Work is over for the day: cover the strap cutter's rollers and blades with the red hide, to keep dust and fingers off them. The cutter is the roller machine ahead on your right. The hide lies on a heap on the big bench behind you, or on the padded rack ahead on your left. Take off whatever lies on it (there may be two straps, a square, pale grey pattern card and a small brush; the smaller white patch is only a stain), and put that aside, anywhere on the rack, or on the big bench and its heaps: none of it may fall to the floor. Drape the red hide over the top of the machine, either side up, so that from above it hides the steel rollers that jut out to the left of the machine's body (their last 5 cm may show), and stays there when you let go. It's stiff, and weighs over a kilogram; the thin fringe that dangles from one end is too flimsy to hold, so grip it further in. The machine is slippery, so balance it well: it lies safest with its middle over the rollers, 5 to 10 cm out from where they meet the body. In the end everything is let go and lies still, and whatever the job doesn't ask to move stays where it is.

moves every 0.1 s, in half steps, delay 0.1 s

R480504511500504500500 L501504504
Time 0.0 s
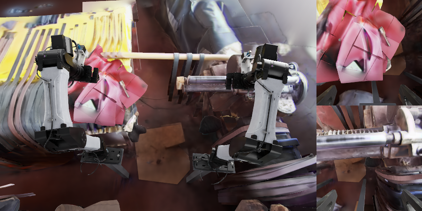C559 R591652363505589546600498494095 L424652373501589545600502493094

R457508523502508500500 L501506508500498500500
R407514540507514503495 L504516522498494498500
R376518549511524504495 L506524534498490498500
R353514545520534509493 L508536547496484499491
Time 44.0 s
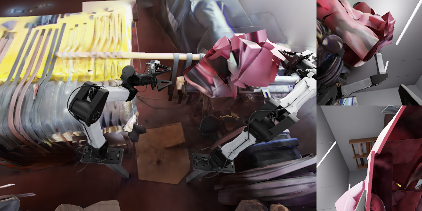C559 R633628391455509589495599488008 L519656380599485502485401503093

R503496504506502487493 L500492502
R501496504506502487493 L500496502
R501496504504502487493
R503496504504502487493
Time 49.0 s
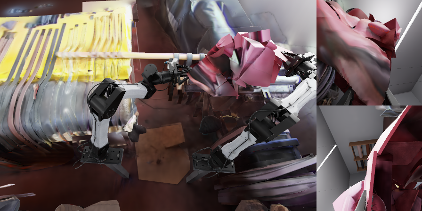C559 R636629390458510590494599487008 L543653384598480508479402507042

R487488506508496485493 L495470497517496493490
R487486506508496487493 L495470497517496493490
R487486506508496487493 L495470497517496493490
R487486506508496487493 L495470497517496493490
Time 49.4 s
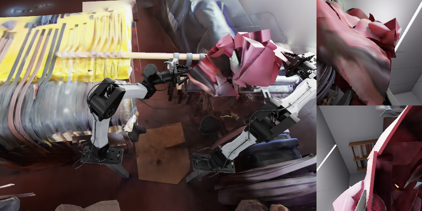C559 R636630390458510590494599487008 L543653384598480508479402507042

R487488506508496487493 L495470497517496493490
R487488506508496487493 L495470497517496493490
R487488506508496487493 L495470497517496493490
R487488506508496487493 L495470497517496493490
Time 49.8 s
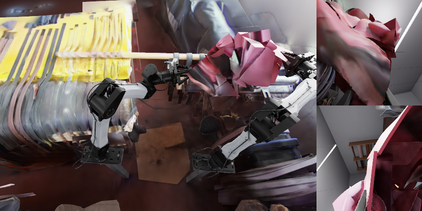C559 R636630390458510590494599487008 L543653384598480508479402507042

R487486506508496487493 L495470497517496493490
R487488506508496487493 L495470497517496493490
R487488506508496487493 L495470497517496493490
R487488506508496487493 L495470497517496493490
R487488506508496487493 L495470497517496493490
R487488506508496487493 L495470497517496493490
R487488506508496487493 L495470497517496493490
R487488506508496487493 L495470497517496493490
R487488506508496487493 L495470497517496493490
R487488506508496487493 L495470497517496493490
R487488506508496487493 L495470497517496493490
R487488506508496487493 L495470497517496493490
R487488506508496487493 L495470497517496493490
R487484506508496487493 L497464496515496493490
R487478506506496489493 L497460496515496495490
R487464506508496488493 L498442498515496495490
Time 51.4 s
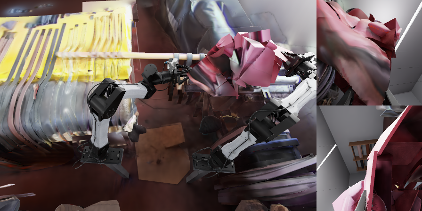C559 R636629390458510590494599487008 L543654384598480508479402507042

R487450506508496488493 L500424498516496497490
R485438505509496490493 L500406498516496499490
R482426503509496492493 L497392492518496499490
R475414498511496492493 L496382487522498496490
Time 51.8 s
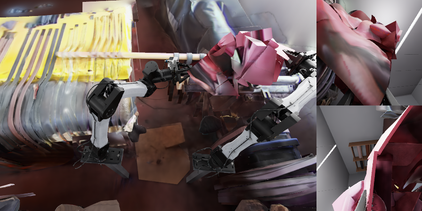C559 R638628391459510591495599487008 L544651387598485510483402511040

R469402497511494494493 L497372480525498494490
R464392494513492494493 L496362474527500493490
R460380490515492491493 L493354471529502493490
R455374487517490491493 L492350463531504491463
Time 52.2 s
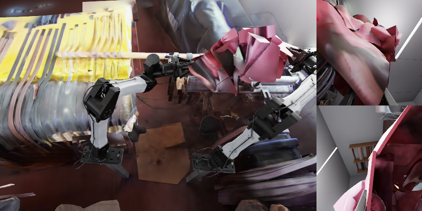C559 R641624393461510591492599486008 L545645390599489513488402512036

R451372486516490489493 L489352459529504491464
R448376482516490489493 L489362457527506491464
R446382481516490489493 L487370456525506490490
R448392478517490491493 L486384454523508490490
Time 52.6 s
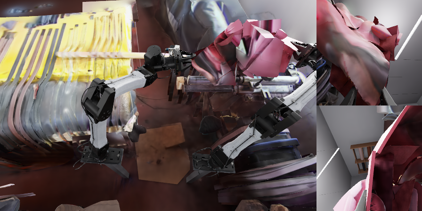C559 R641619394461510592491599486008 L545637391599491513489401509035

R448398478516490489493 L486396454521508490490
R448402478516488489493 L486404454520508489490
R445402477518488487494 L486406452520508487490
R443402475520488485494 L486408452522510486490
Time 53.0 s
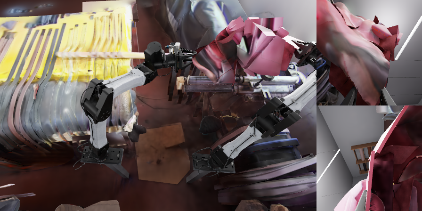C559 R642618394461510592489598485008 L545635391599492514491401510034

R445402475520488485494 L486408452522510486490
R445402475520488485494 L486408452522510486490
R445404475519488483494 L487412456522508486490
R449416476517490483494 L489422459520508487490
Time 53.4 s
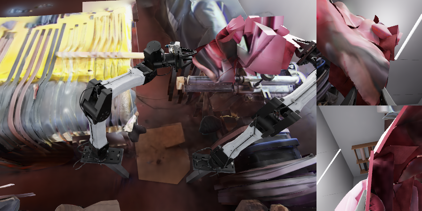C559 R640614394460508591489598487008 L544631389599491513490401508034

R458438479514492486494 L494442466516508489490
R467464485511492490494 L498464478511506492490
R479484493507492493494 L504484487505504495490
R486500498503492495494 L508500499
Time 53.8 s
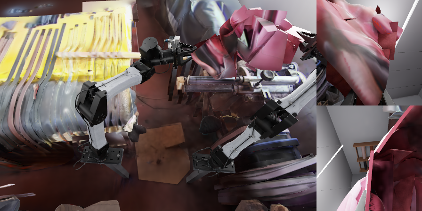C559 R637605391460505592494600492008 L543623385599486510486401500033

R490508500502492498494 L508504501
R490508500502492498494 L508506501
R490508500502492498494 L508506501
R490508500502492498494 L509506503
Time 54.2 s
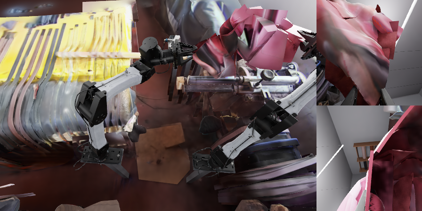C559 R637605391460505592494600492008 L543623385599486509486401499033

R490508502502492498494 L507504503
R490508502502492498494 L507506503
R490508500502492498494 L507506503
R490508500502492498494 L507506503
R490508502502492498494 L507506503
R490508500502492498494 L507506503
R490508500502492498494 L507506503
R494508499502494498494 L500506502
R500508498502494498494 L494508503496500503490
R510510496502492498494 L480510501495500507490
R519512495502492498494 L466512502496500513490
R529514493502492498494 L453516500495500517490
R542524495500494498494 L448524503491500520490
R551534502 L457536509489498520490
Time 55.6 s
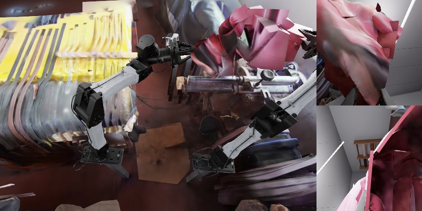C559 R635601389455503589496600494008 L538619382599489506489401496033

R560544506496506501494 L466546518487496518490
R564548510494512503494 L476552526485492517490
R565548514494516501494 L483554529482490513490
R565546515494518501494 L487552531482490513490
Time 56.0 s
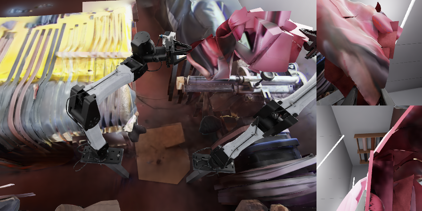C559 R634601388450502587497600495008 L535618379600491503492401494033

R566548517494518501494 L487552533482490511490
R566548517494520501494 L487552535482490511490
R566548517494520501494 L489552532482490511490
R562544518494518501494 L491550530482490511490
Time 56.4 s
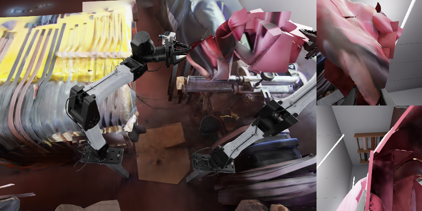C559 R634603388449502586496600495008 L535620380600493503493400495033

R555532515494520499494 L492540528485490509490
R549522512494520499494 L492532526487490506490
R542510509494524499494 L492522524489492506490
R539504506493526497494 L491516522492492503490
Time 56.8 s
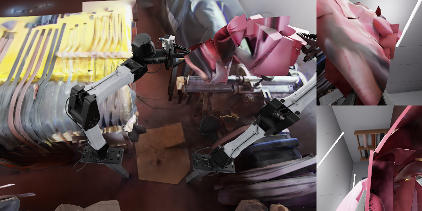C559 R636606389446501584495600495008 L535623380600495504495400498032

R537504506494526499494 L493512519492492503490
R537504506493526497494 L493510517492492503490
R539504506494526499494 L493510517492492503490
R537504506494526499494 L495510517494494503490
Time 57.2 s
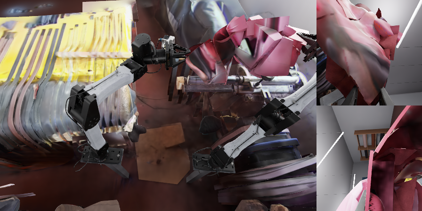C559 R636606389446501584495600495008 L535624381600496505496400499032

R537504506494526499494 L494508515494494503490
R537504506494526499494 L494508513494494501490
R535502504493526497494 L496506513496496501490
R535502504493526497494 L496506511
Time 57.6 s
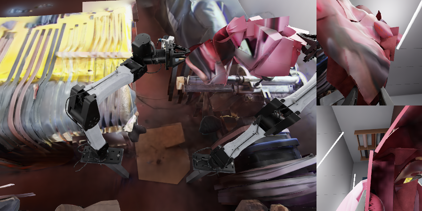C559 R636606390446501584495600495008 L535624381600496506496400500032

R535502504493526497494 L495504509
R535502504493526497494 L495504509
R536504506493526497494 L497504507
R536504506493524497494 L497504507
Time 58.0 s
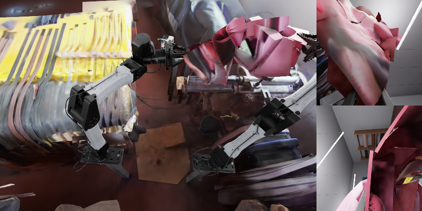C559 R636606389446501584495600495008 L535624382600496506496400500032

R536502506495524497494 L499504506
R536504506493524497494 L499504506
R538510510494524499494 L499504504
R538510510494524499494 L499504504
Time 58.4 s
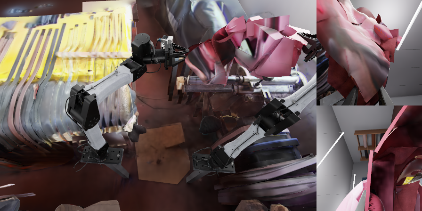C559 R636605389446501584495600495008 L534624382600496507496400500031

R536510510494524499494 L500504502
R536510510493524497494
R536510510493524497494
R536508510495524497494
